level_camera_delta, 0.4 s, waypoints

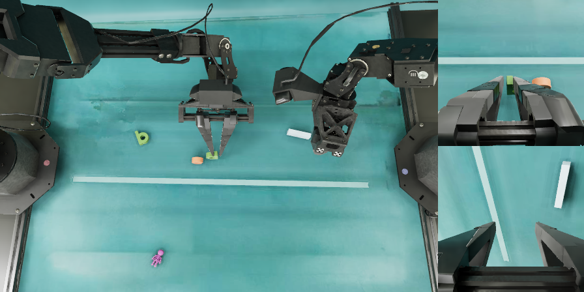R 196 611 178, -8 94 -34, 21 35 91, 36. L -10 641 172, -1 51 -86, -100 -1 1, 6. Camera 692, -1 96 27, 100 1 0

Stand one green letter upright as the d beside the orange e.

R500500500500500500501 L494508492500500501494
